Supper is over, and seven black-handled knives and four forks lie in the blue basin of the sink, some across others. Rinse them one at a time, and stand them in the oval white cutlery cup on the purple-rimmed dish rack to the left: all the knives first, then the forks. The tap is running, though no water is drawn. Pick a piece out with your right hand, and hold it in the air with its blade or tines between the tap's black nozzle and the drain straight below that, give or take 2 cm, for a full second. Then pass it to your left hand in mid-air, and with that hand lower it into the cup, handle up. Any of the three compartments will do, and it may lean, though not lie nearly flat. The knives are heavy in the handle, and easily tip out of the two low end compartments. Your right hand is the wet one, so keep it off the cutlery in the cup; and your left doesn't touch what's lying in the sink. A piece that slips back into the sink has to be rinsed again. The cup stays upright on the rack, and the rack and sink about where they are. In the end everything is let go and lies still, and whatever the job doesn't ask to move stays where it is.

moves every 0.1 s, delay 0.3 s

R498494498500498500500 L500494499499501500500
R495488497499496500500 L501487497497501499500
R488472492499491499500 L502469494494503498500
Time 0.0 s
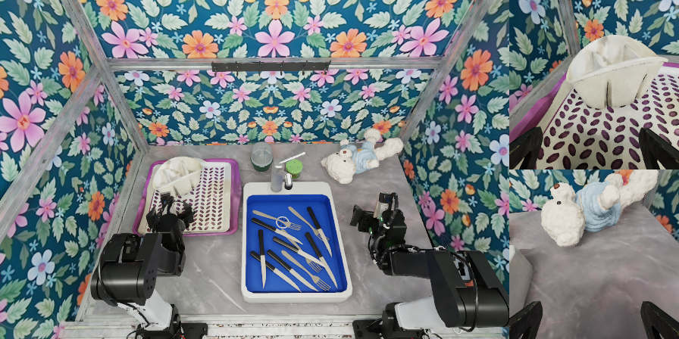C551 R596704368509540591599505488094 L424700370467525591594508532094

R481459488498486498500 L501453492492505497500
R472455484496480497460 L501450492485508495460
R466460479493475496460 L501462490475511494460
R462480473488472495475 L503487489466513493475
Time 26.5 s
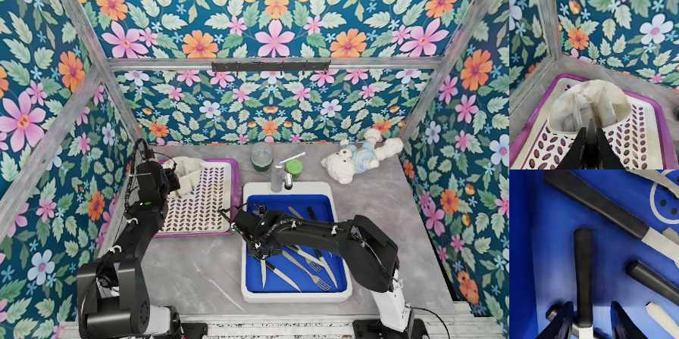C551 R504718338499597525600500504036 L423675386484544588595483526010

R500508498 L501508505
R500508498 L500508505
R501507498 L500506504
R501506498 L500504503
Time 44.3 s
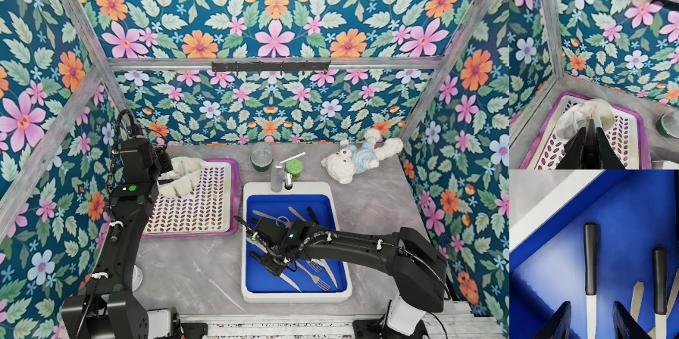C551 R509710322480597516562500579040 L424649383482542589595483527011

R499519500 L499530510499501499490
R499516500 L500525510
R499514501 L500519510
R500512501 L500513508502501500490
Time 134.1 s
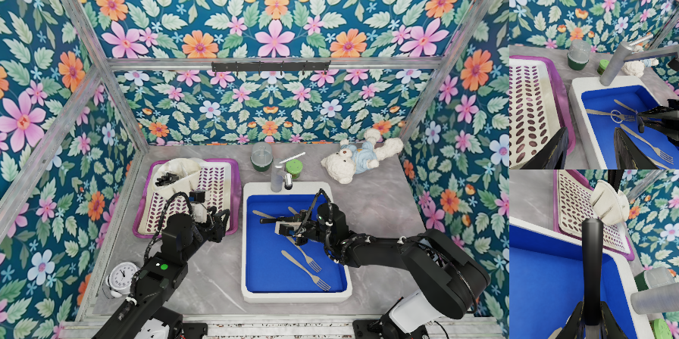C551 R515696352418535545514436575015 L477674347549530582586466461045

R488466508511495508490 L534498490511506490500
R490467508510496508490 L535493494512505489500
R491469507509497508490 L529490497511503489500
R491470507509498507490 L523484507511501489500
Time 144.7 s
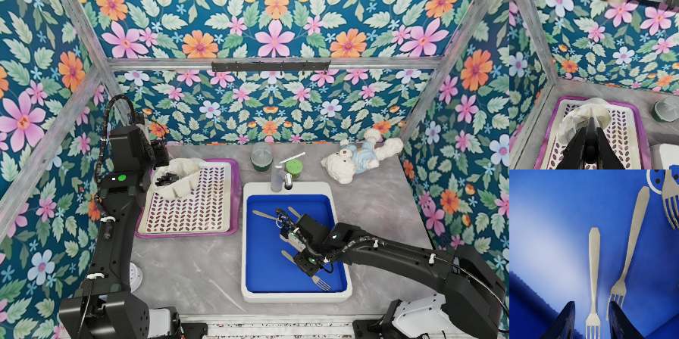C551 R533708323479596518567501574033 L426639383491543590599492514010

hold
hold
hold
hold
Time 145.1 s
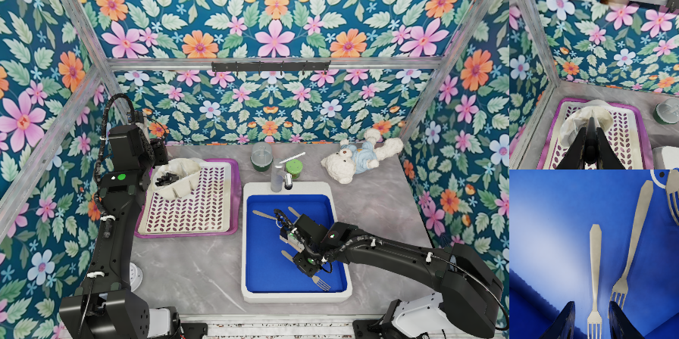C551 R533709322481597516568501574033 L426638384491542590599493514010

hold
R499502501 L500506502498500500490
R499504502 L500511504497500500490
R498508503 L499525509494500499490
R497512504 L499537512491501499490
R497511504 L499534510491501499490
R499515503 L499540510490501499490
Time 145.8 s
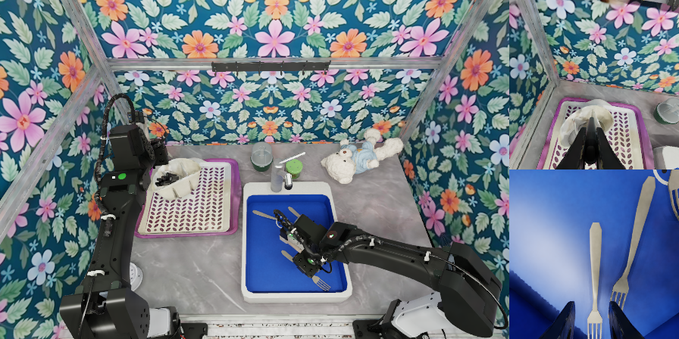C551 R533709322482597516568501574033 L426640384491543590599493514010

R502519501 L500543510490501498490
R503520500 L501543509490501498490
R504520499 L501545509490501498490
R503517500 L501541507492501498490
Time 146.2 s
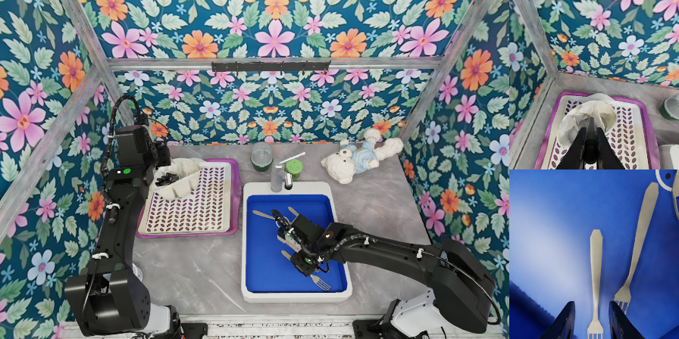C551 R531712323481597516568501574033 L425648389491550586599493514010

R503515500 L502536506493502499490
R503513500 L502531504495501499490
R503511500 L502527503496501499490
R503511500 L502525502497501499490
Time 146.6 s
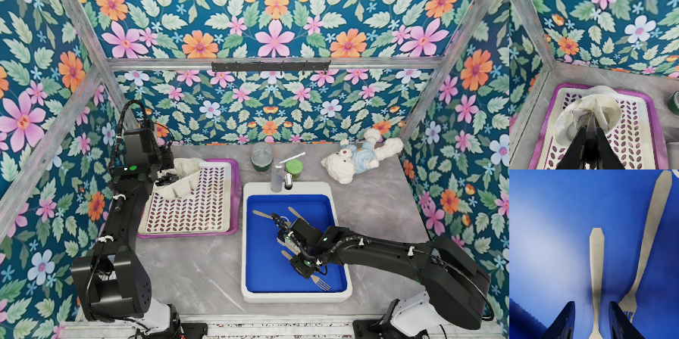C551 R532716323481597516568501574033 L424659392491556582599494515010

R504511499 L503523502497501499490
R505510498 L503522501497501499490
R506510498 L503522501497501499490
R505509498 L503520500497501499490
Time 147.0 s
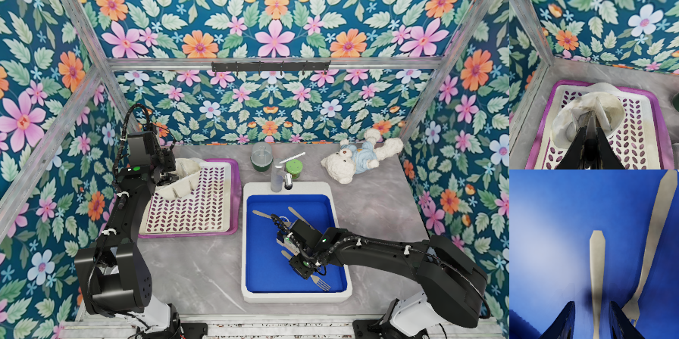C551 R531718323481597517568501574033 L424663394491558581599494515010

R505509498 L504520500497501499490
R505509498 L504520499497501499490
R506508498 L504519498496501499490
R506508498 L504517498496501499490
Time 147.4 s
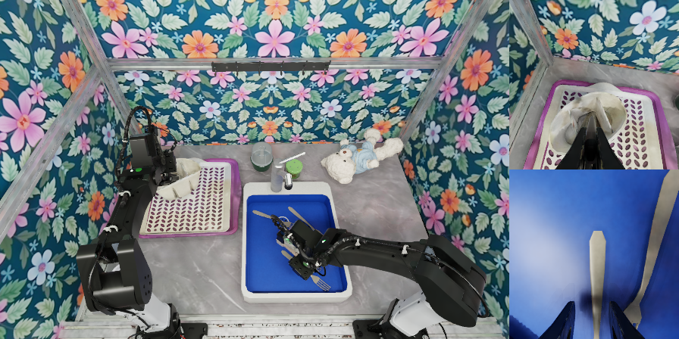C551 R531719323481597517568501574033 L424666395491558581599494515010

R506508498 L504516498496501499490
R506508498 L504514497497501499490
R505506498 L504514497497501499490
R503503499 L504514497497501499490
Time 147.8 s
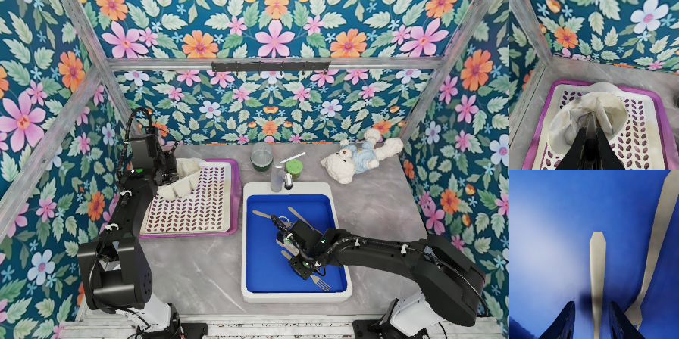C551 R531719324480597517568501574033 L424667395491558581599494515010

R502502499 L504512497497501499490
R502502499 L503508498
R502502499 L502505499
R502502499 L502504499
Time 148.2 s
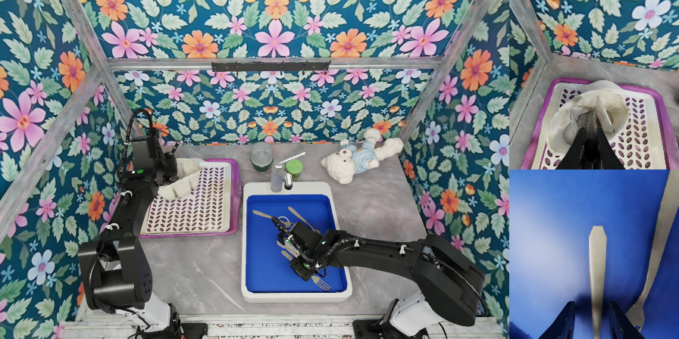C551 R532720323481597516568501574033 L424669395492559581599494515010

R502502499 L501504499
R501502499 L501503499
R502502499 L501503499
R501502499 L501503498
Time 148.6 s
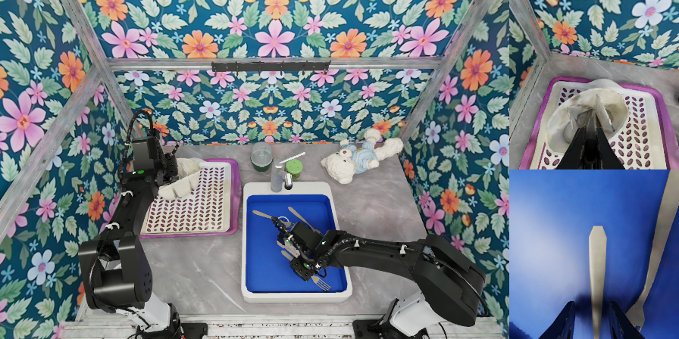C551 R532720323481597517568501574033 L424670395492559580599493515010

R502502499 L501503498
R502502499 L501503499
R502502499 L501502499
R502502499
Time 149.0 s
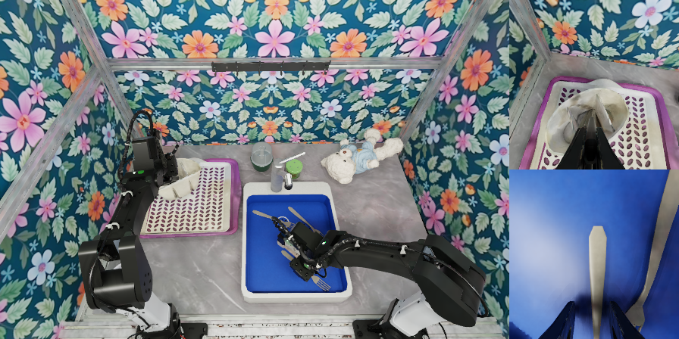C551 R532720323481597517568501574033 L424670395492559580599493515010

R502502499
R502502499
R502502499500500499467 L500499499499501500515
R501502499500500499467 L500499499500501500515
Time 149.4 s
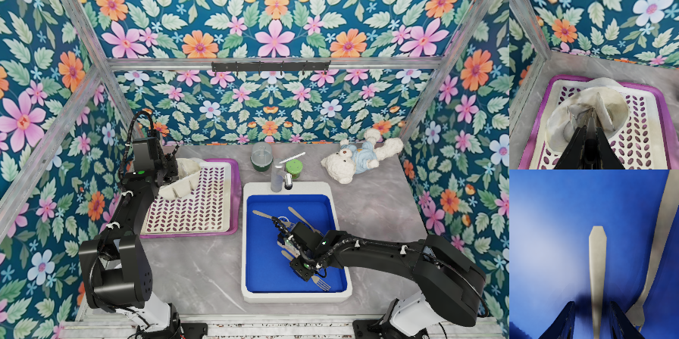C551 R532720323481597517568501574033 L424671395492560580599494515010

R502502498499500499488 L500498500500500500513
R502501498499500499491 L500497501
R502501498499500499491 L500496501
R502501498499500499491 L500496501
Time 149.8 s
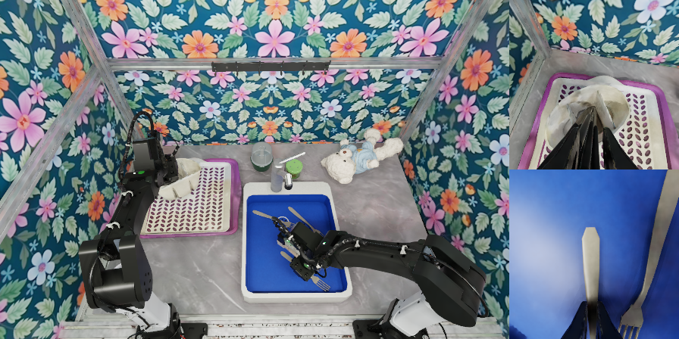C551 R532720323481596518568500574010 L424672394492561579599494515024

R502497498 L500496501
R502493498 L500496501
R502481498 L500496501
R500468499 L500496501
R495454505505497503491 L500496501
R488444512511493507491 L500496501
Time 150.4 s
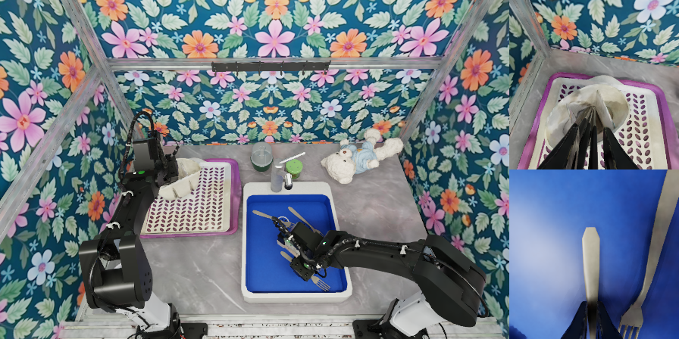C551 R532720323481597517568500574010 L424672394492561579599494515024

R489454512511493507491 L500497501
R487461513513490507491 L500497501
R486466515516488507491 L500497501
R482465518520485509491 L500497501
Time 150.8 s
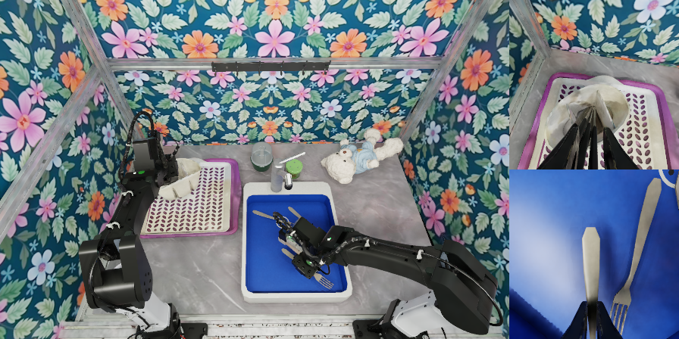C551 R532711323479596519566499575010 L424672394492561579599494515024

R478463521523484512491
R477466521524483513491 L500496498
R477470521524482513491 L500494496
R476469523525482513491 L502485489500501499500
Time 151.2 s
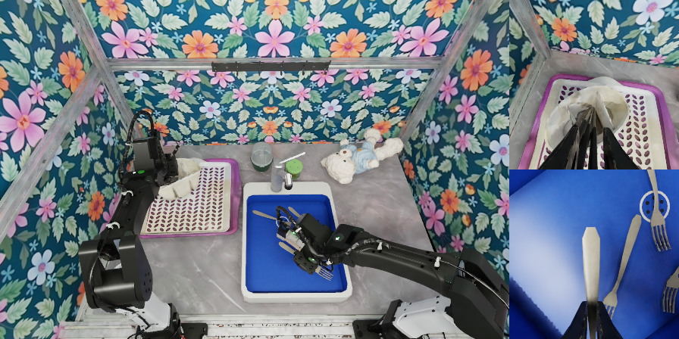C551 R530704326472592528558493581010 L424671394492560579599494515024

R474466526526482514491 L504477482
R474464527526483515491 L512474472503503497500
R474464526525484516491 L521474465506506496500
R476465521521486514491 L522484467505506495500
